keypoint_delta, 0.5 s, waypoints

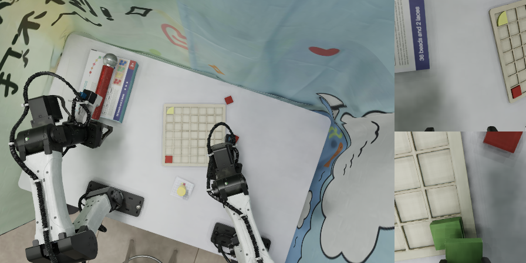R 85 988 -72, 1 99 17, 99 2 -16, 24. L -275 862 45, 41 89 19, 89 -34 -29, 39. Camera 1034, 0 100 4, 100 0 0

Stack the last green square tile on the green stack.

R492502499495496510487497523 L500500500504498499496502501
